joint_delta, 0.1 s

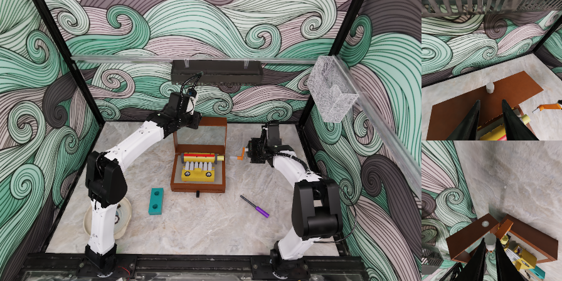R joints 6 92 63 -19 -15 97, 422 -220 159, 63 31 -71, -76 3 -65, 15. L joints -30 119 113 -28 -4 -7, 519 8 261, 75 -36 -56, -40 -92 7, 38. Camera -172 -52 900, 66 0 -75, 0 -100 1

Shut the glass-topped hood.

R505502501494506496485 L500501502496502500501
